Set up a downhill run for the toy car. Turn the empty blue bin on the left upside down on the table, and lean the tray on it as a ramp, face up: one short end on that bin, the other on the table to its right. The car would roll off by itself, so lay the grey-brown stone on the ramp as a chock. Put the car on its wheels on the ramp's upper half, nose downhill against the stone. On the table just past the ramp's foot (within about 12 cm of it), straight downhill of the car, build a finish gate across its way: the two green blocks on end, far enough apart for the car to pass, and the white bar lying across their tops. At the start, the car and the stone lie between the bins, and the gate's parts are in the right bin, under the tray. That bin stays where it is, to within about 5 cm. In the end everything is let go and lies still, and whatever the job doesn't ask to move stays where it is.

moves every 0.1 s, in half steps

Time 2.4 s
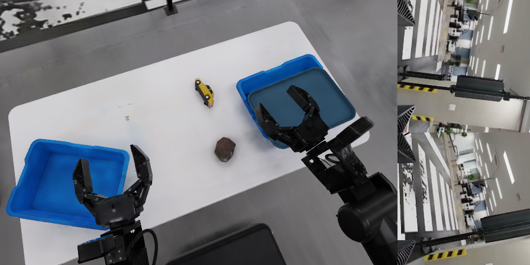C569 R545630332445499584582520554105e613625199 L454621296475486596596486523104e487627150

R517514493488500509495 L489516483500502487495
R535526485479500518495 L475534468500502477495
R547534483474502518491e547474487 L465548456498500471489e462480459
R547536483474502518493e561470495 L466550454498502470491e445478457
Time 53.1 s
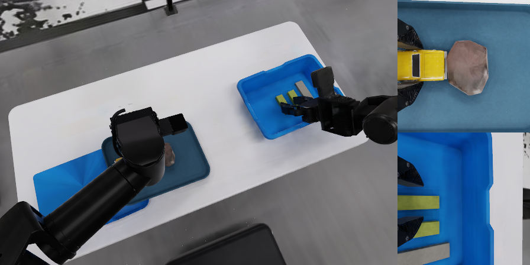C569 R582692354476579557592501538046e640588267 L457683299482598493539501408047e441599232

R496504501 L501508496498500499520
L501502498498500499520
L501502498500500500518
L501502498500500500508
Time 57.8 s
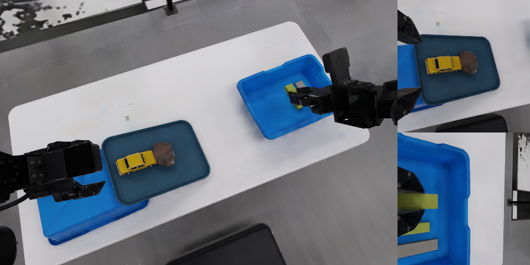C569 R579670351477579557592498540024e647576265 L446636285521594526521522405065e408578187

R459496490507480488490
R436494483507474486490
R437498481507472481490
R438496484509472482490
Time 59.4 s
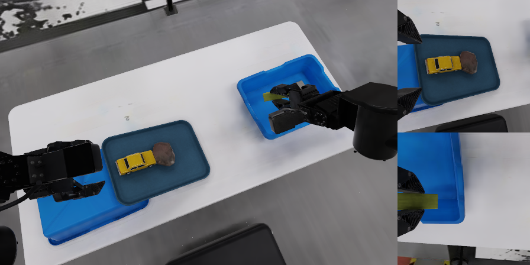C569 R563667348475578558461438568025e640576273 L446636285521594526521522405065e408578187

R503510491518434451490
R507512492515446459490
R503506497511460470490
R505506498506472477490
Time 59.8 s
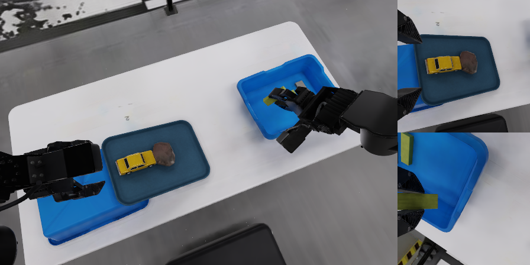C569 R563668347476579557425448541025e640574274 L446636285521594526521522405065e408578187

R483506494511476483490
R460510488512478483490
R442516479513476481490
R438514478516474480490
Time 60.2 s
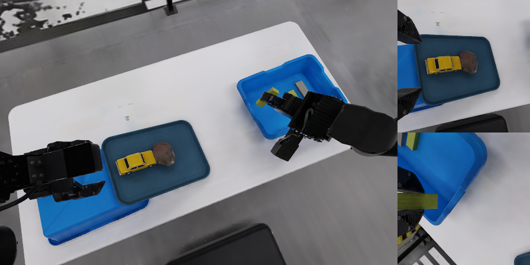C569 R555669345476576561413455522025e636576277 L446636285521594526521522405065e408578187

R440514478516474480490
R439514480516474480490
R438516482516474480490e459530519
R441518481516476480490e460530517
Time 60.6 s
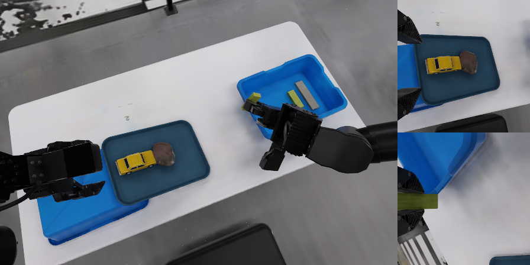C569 R543671342475571566406467500025e627580282 L446636285521594526521522405065e408578187

R440524478516476480490
R434526476516474480490
R436532477514474479490
R436534477516474480490
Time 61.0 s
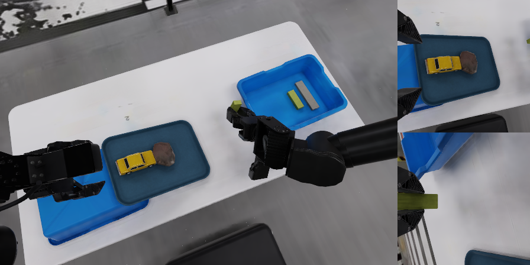C569 R530675339473566570404482480025e616585286 L446636285521594526521522405065e408578187

R460524486511484487490
R463528485509486488490
R450534484512482483490
R452532480509484486490
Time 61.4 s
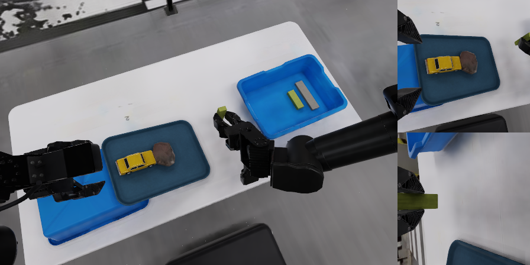C569 R520680336471563572406493468025e606589288 L446636285521594526521522405065e408578187

R467536486506488489490
R474540491506490489490
R477536487505490491490e476528491
R488532491501494496490e487526489
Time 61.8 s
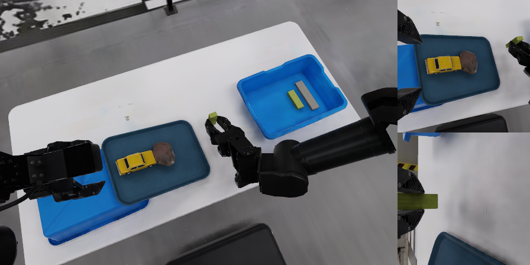C569 R515687335469561573408499461025e600593288 L446636285521594526521522405065e408578187

R498530495
R497526497
R497520497
R499518497
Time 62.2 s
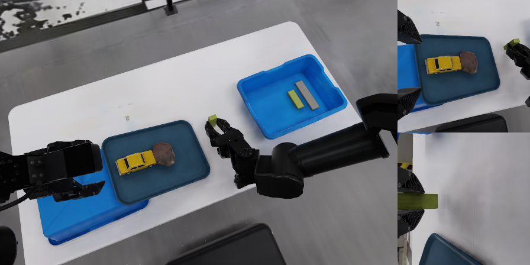C569 R515691335469562572408500461025e599596286 L446636285521594526521522405065e408578187

R497518497
R498518495
R498516495
R499512496
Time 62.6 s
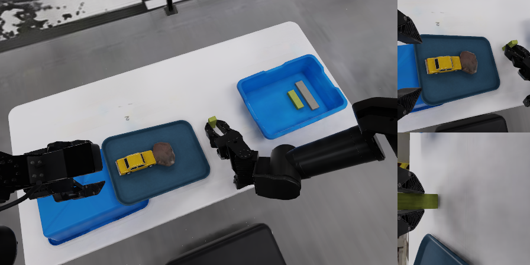C569 R515694335469562572408500461025e598598286 L446636285521594526521522405065e408578187

R497506497500500500521
R497502497500500500521
R497502497500498500518
R499502497500498500507
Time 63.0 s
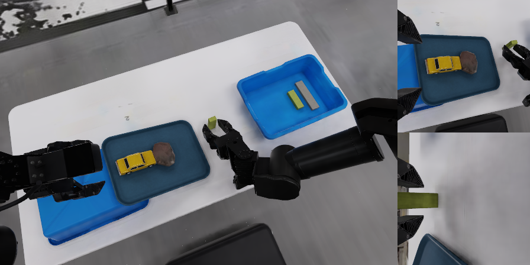C569 R515694334469562572408499461043e597598285 L446636285521594526521522405065e408578187

R499502496
hold
hold
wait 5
R506486483
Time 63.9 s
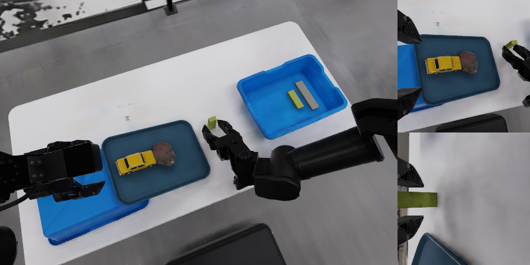C569 R515694333469562572408500461043e598598286 L446636285521594526521522405065e408578187

R514472467
R523462466
R527456472498500499500
R547446500492500497500
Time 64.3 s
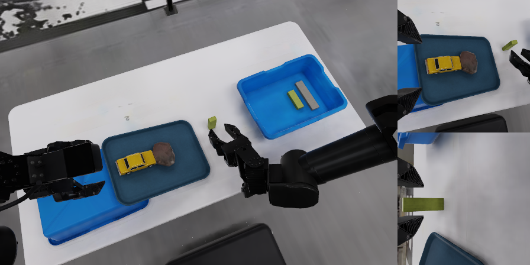C569 R521687327470563571408500461043e606592286 L446636285521594526521522405065e408578187

R560440522489500496500
R576432542489502494500
R578434539487500495500
R574446537489500496500
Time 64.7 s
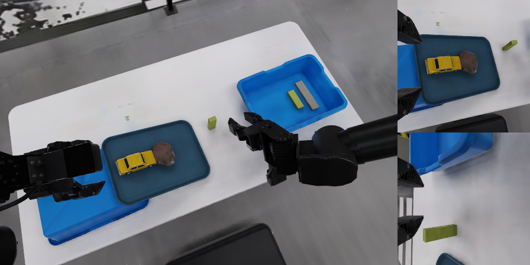C569 R537676334473571565408500461043e621578287 L446636285521594526521522405065e408578187

R564460534491500497500
R561472526491500495500e554468473
R537480520e535486481
R536486517496500499500
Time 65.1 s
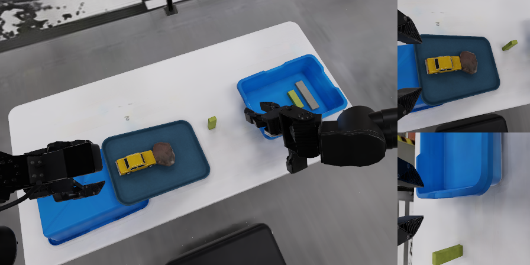C569 R547671338474575561408500461043e631572282 L446636285521594526521522405065e408578187

R553492517492498499500
R573488528492502497500
R544492520
R543494517497500497500
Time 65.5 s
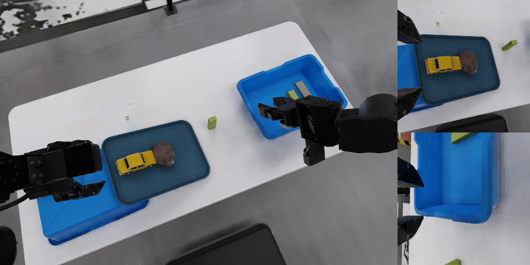C569 R558670341475578557408500461043e637568278 L446636285521594526521522405065e408578187

R557498518492500497500
R575496527493502495500
R544494518
R544500518498502499500
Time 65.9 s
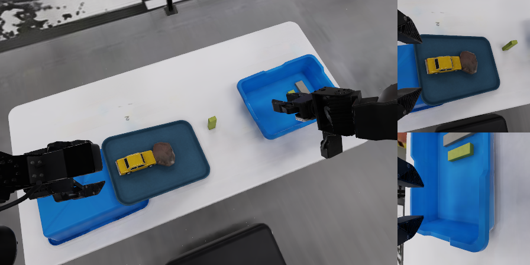C569 R568669345477581554408500461043e641566275 L446636285521594526521522405065e408578187

R556506520496500499500
R578508526495502496500
R544502518
R543510517
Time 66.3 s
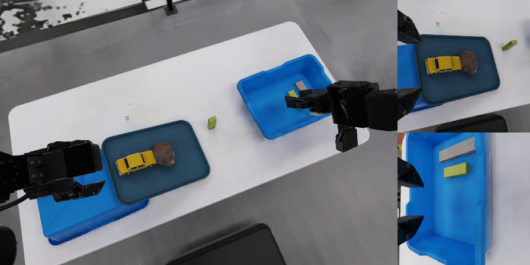C569 R579671348477582552408499461043e644565272 L446636285521594526521522405065e408578187

R553520519
R572526524497502497500
R546516514
R536524519e498516499
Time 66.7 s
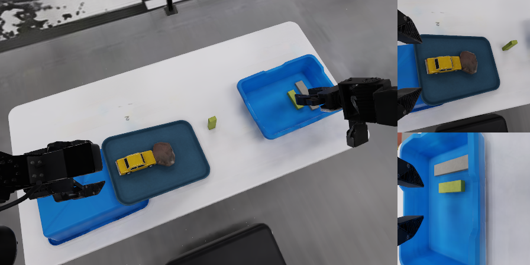C569 R589675352478583552408500461043e644565271 L446636285521594526521522405065e408578187

R539542522e492522504
R540542519
R517538517
R503540516
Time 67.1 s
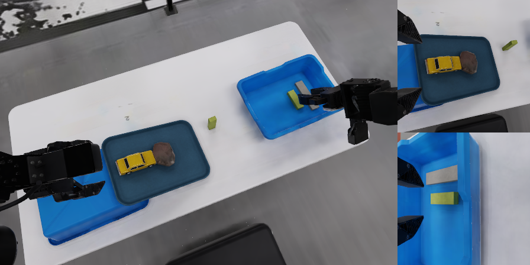C569 R594682356478583552408500461043e642569273 L446636285521594526521522405065e408578187

R500540511
R504530508
R499524508
R497520508
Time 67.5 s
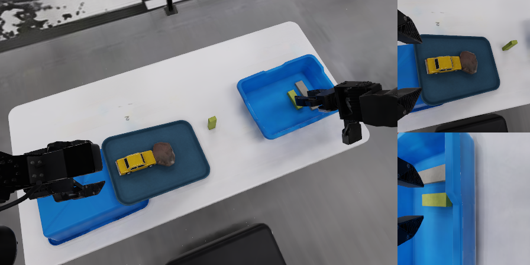C569 R594688358479583551408500461043e638572276 L446636285521594526521522405065e408578187

R496518505
R498516506
R496516505
R496514505
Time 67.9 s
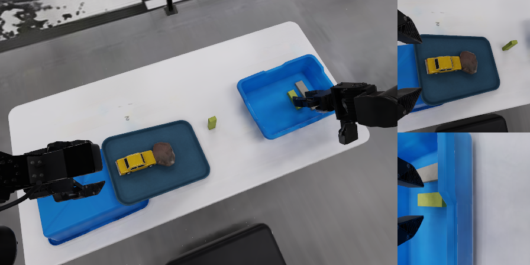C569 R594691359479583551408500461043e636574278 L446636285521594526521522405065e408578187

R497514503
R499508504
R499504502
hold
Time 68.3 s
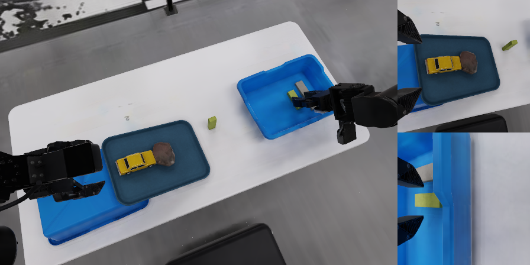C569 R594693359479583551408500461043e635575278 L446636285521594526521522405065e408578187

hold
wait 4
R497514509
R496528518500498500500
R496534518
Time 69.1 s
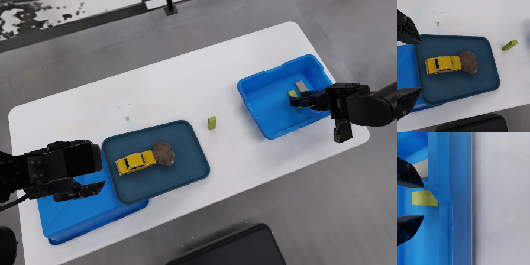C569 R592696362478583551408499461043e632577280 L446636285521594526521522405065e408578187

R501534515
R502520507500500500460
R504506501500500500460
R504500501500500500467
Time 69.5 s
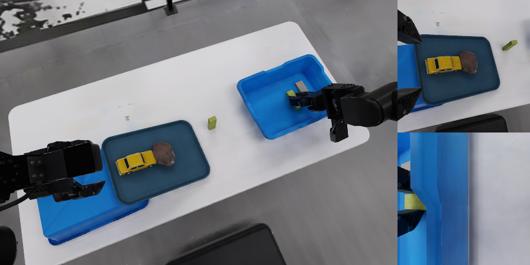C569 R592699363477583551408499460025e629580281 L446636285521594526521522405065e408578187

R504502499501500498477
R503502499501500498477
R501500498500500500477
R501476498
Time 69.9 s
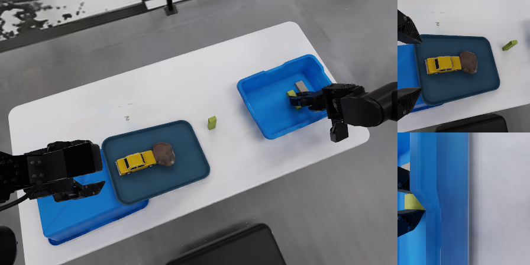C569 R592699363478583551408500460025e630579281 L446636285521594526521522405065e408578187

R501452498
R498426499
R493414491
R488404485
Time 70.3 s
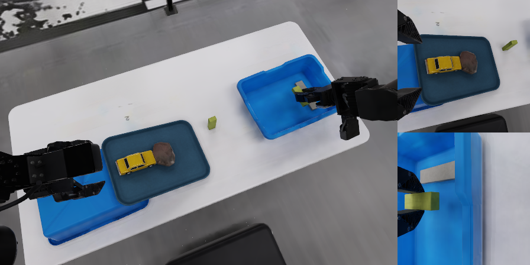C569 R593686360478584551408500461025e637572277 L446636285521594526521522405065e408578187

R485398482
R486412486
R486428491
R492460497
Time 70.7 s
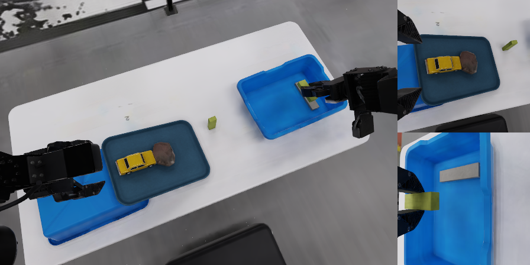C569 R591671357478583551408500460025e644565272 L446636285521594526521522405065e408578187

R495482502
R499496502
hold
R501496503
R501496503
hold
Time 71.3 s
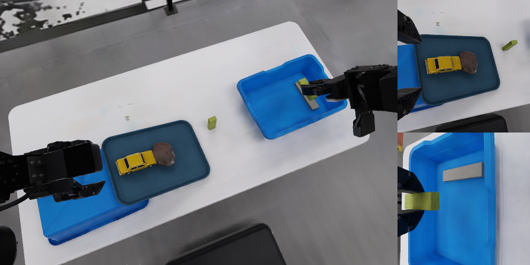C569 R591670357478583551408500460025e644565271 L446636285521594526521522405065e408578187

hold
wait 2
R479500486499508504490
R459498472497516509490
R440498461495520515490
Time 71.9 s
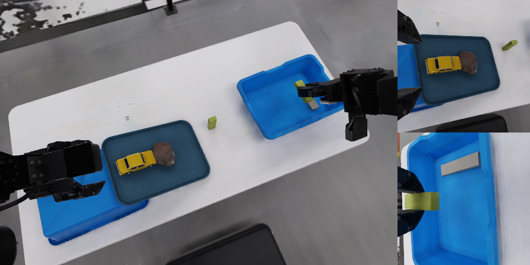C569 R585669354478583552405495468025e644565271 L446636285521594526521522405065e408578187

R438498459493522514490
R446500461493518512490
R443500463495516513490
R440500459495520513490
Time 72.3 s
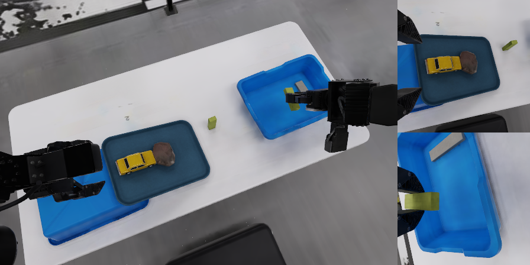C569 R575668346479583552402485484025e644566271 L446636285521594526521522405065e408578187

R442500460493518512490
R445500463494514511490
R448500466496516511490
R464502476495520515490
